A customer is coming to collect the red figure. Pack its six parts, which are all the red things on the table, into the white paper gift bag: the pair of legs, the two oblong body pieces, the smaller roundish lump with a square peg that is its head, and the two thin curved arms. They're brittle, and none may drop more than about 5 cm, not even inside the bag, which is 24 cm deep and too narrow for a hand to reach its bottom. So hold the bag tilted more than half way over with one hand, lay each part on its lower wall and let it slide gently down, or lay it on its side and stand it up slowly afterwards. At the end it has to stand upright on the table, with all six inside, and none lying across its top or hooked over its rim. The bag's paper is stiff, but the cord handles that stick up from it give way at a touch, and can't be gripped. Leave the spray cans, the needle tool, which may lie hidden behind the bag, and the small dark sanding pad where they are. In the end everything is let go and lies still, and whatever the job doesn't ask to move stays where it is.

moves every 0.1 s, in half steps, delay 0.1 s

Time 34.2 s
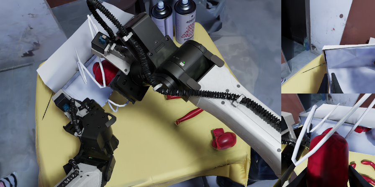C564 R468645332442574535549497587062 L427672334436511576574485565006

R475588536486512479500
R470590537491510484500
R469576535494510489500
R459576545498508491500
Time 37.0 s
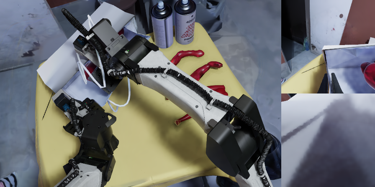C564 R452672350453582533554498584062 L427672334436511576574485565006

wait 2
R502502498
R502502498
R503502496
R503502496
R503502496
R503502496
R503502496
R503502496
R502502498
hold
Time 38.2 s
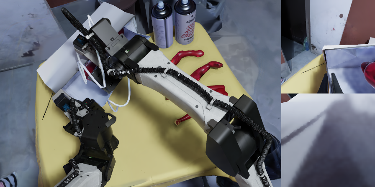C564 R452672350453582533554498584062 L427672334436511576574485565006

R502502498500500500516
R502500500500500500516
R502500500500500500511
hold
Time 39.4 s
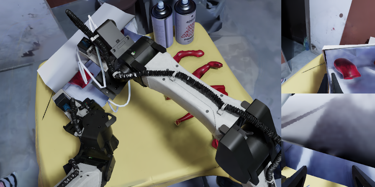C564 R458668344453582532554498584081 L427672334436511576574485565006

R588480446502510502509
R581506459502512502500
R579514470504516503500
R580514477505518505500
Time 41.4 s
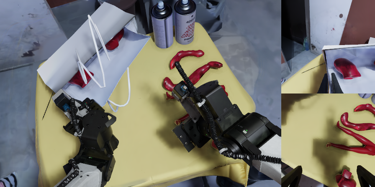C564 R509681317464582545577499564094 L427672334436511576574485565006

R554526484506524503500
R552528486506526503500
R558534485506530503500
R569544479504532503500
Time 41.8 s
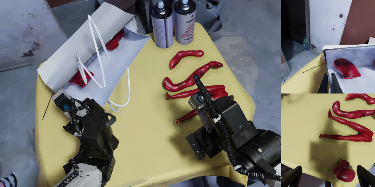C564 R517686313468581550583499555094 L427672334436511576574485565006

R556534484504528503500
R547528489504526503500
R541528488502522500500
R543530488502522500500
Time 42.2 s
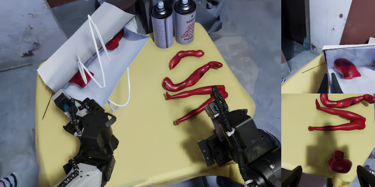C564 R526692309475580555590499543094 L427672334436511576574485565006

R539526489502520500500
R535524488500516500500
R529522489500514500500
R527522489498512498500
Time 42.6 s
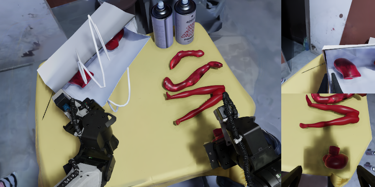C564 R531695308478578558593500536094 L427672334436511576574485565006

R525524487496512497500
R527524487496512497500
R527526487496512497500
R523522488496510497500
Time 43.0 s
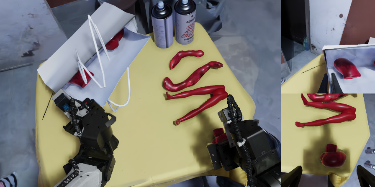C564 R533696307480578559594500533094 L427672334436511576574485565006

R518518489496508497500
R514514492498506498500
R514514492498506498500
R514516492496506497500
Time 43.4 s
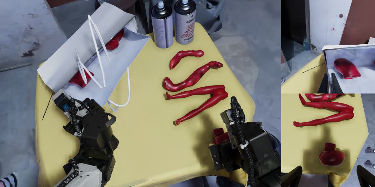C564 R533696307480577560595500531094 L427672334436511576574485565006

R513514494496506497500
R511512494496506497500
R507508495
R502504498
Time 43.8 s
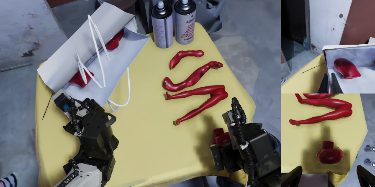C564 R535698306482578560596500529094 L427672334436511576574485565006

hold
hold
hold
hold
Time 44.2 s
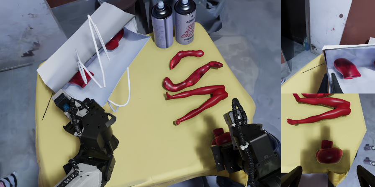C564 R536698306483578560596499528094 L427672334436511576574485565006

R495526513500494500500
R490552529500488500500
R486554532502486500500
R477546536507484503500
R467530546517484509500
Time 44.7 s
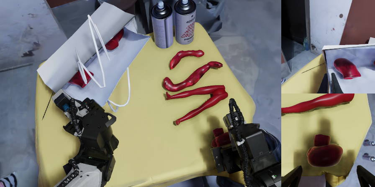C564 R537709306487583554596497527094 L427672334436511576574485565006

R469524547517488509500
R472518541515490509500
R474498538517490509500
R477492532517490509500
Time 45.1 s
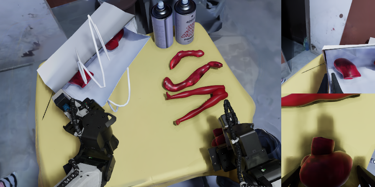C564 R536716310485583554596498530094 L427672334436511576574485565006

R482492519511490506494
R483492513507492505494
R486492510507492505488
R486492508505492505488
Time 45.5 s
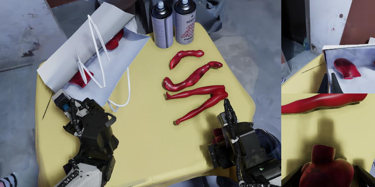C564 R535716312484581557595498530086 L427672334436511576574485565006

R486494508505492505488
R486492508506492503488
R488494508506492503488
R491494506504494503488
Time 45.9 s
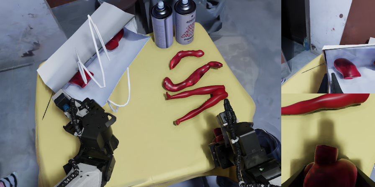C564 R534716312482580557595499531076 L427672334436511576574485565006

R493496505502496502494
R498498502502498500494
R500476498500500500494
R503456494500502500504
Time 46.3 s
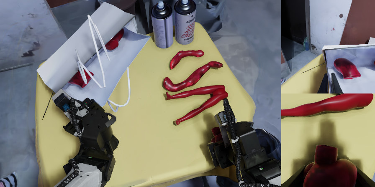C564 R533716313480579558594499534076 L427672334436511576574485565006

R507418487
R507388483
R508414481
R511464474491502496500
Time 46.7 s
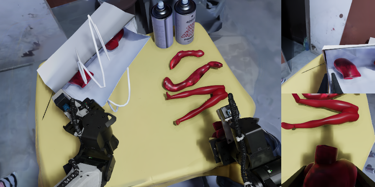C564 R533702314478575563594499534076 L427672334436511576574485565006

R512508470483502495500
R511514476485502495500
R507504485491502496500
R504500491494502499500
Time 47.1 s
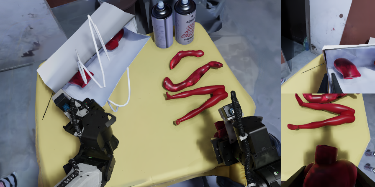C564 R534700311479577560594499534076 L427672334436511576574485565006

R503496494
R500490500
R499488504
R499488506
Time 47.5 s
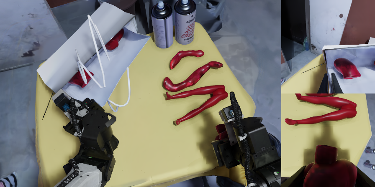C564 R534701310480579558594499534076 L427672334436511576574485565006

R499494504
hold
hold
R481486515503496493500
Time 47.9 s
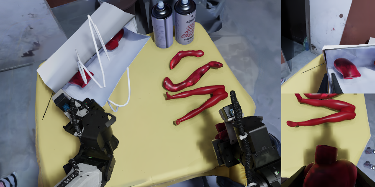C564 R534700310480579558594499533076 L427672334436511576574485565006

R460472527509490487500
R441460542512488482500
R441454554516490481500
R444448560520494479500
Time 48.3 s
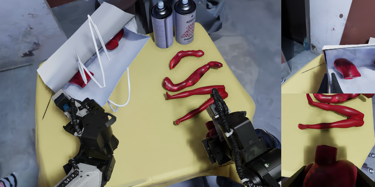C564 R528698311479580556591496541076 L427672334436511576574485565006

R464458550521498486500
R462456550521498486500
R458458551520496481500
R442454556520492479500
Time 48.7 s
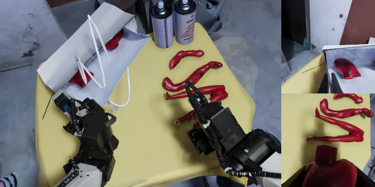C564 R518692318483579559587485546076 L427672334436511576574485565006

R459462545520494483500
R463460544520492483500
R459460545518490479500
R443454552517488475500
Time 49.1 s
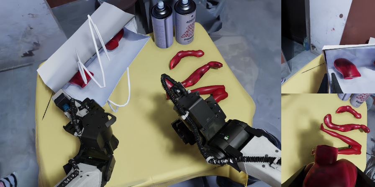C564 R510686325484576563584477549076 L427672334436511576574485565006

R460466539514490478500
R453460542513490476500
R444452546514490472500
R420434558511490474500
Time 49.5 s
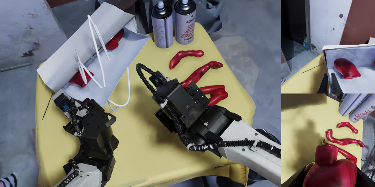C564 R500678332485573567579469552076 L427672334436511576574485565006

R416424557511492476500
R425424553506496479500
R432428546502498480500
R443456544498500479500
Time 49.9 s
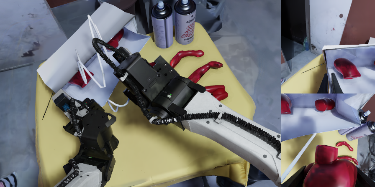C564 R482661343484569571576463554076 L427672334436511576574485565006

R451480541496502479500
R465504536494502478500
R474540542494502478500
R481560543496502481500
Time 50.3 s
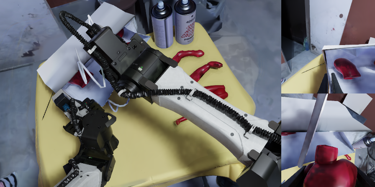C564 R471653351484569571575462554076 L427672334436511576574485565006

R487568544495502483500
R493554535499500485500
R497538536502500490500
R495528536503500493500
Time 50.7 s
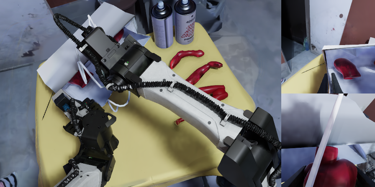C564 R468660355488572568573460555076 L427672334436511576574485565006

R488532539503500494500
R487536538503500494500
R488534532503498494500
R490528531
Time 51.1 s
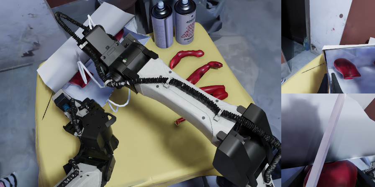C564 R467663358489572568573459554076 L427672334436511576574485565006

R488524528
R488524530
R488528530
R489524524
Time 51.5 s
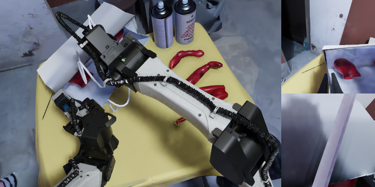C564 R467665360489572569573459554076 L427672334436511576574485565006

R492520521
R493516517
R493516515
R493516515
R493516515
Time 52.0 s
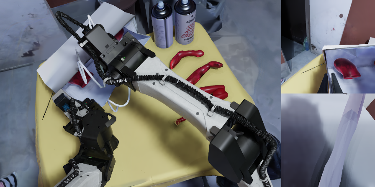C564 R466666362489572569573458554076 L427672334436511576574485565006

R495516513
R496510509
R499502504
hold
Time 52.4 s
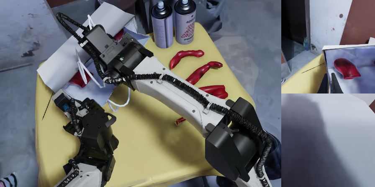C564 R466668363490572569572457555076 L427672334436511576574485565006

hold
hold
hold
R500498498500502500515
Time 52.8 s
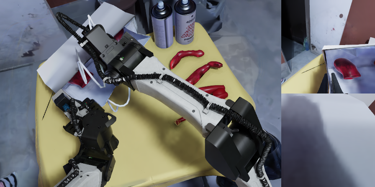C564 R465668364490571569572457555076 L427672334436511576574485565006

R500498498500502500515
R500498498500500500510
hold
hold
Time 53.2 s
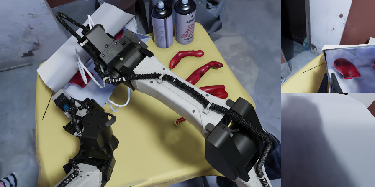C564 R465668364489571570572457555090 L427672334436511576574485565006

hold
R509486483
R516472469
R528454448
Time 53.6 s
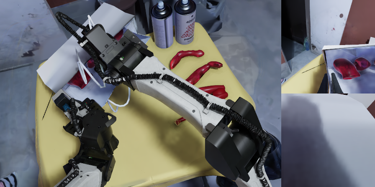C564 R465668364489571570572457555090 L427672334436511576574485565006

R544436433
R544434429
R566452443496494501494
R588482458490488500494
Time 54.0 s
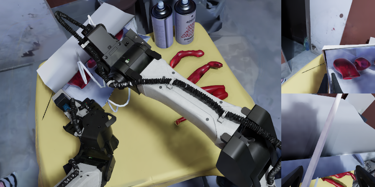C564 R468659357487570570572458555089 L427672334436511576574485565006

R592504467486482497488
R588508486487476502488
R576510494489468506488
R572516496490464508488
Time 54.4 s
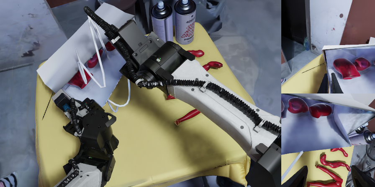C564 R484660354485575565569461561073 L427672334436511576574485565006

R567520501490460510488 L502494500497500504495
R560520504492458511488 L502488500495500505495
R552522506491454513488 L502484500492500509495
R545528511491452513488 L500478500489500514495
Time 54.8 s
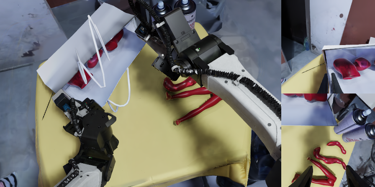C564 R499665357477579557562467571054 L427672334436511576574486565006

R540534514493452515493 L500468500486500518495
R533540517493452515500 L500460500486500520495
R524556521491452515500 L502452500486498520495
R517572528487452514500 L502448500486498520495
